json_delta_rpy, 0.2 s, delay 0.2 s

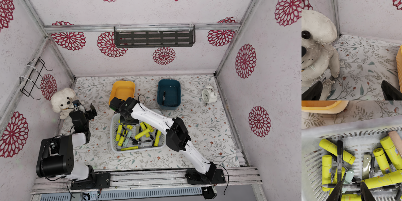R 298 99 114, 20 6 -98, -4 -100 -7, 29. L 395 383 130, 91 27 -30, 29 -96 1, 92. Camera -113 1 951, 55 -3 -83, -4 -100 1

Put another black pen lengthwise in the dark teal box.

{"right": {"position": {"x": -2.9, "y": 4.0, "z": 0.3}, "rotation": {"roll": 0.1, "pitch": -0.3, "yaw": 0.3}, "grip": 0.33}}
